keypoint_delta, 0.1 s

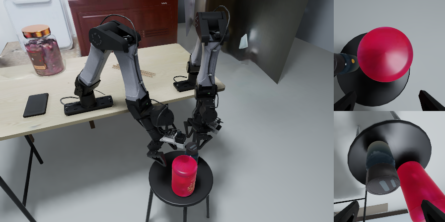R 121 696 671, -20 94 -26, 38 -17 -91, 92. L 11 667 566, 46 86 -24, -46 0 -89, 92. Camera 565, 0 62 79, 100 0 0

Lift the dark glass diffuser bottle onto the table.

R502525493497495518499511516 L511531498484511511481511512
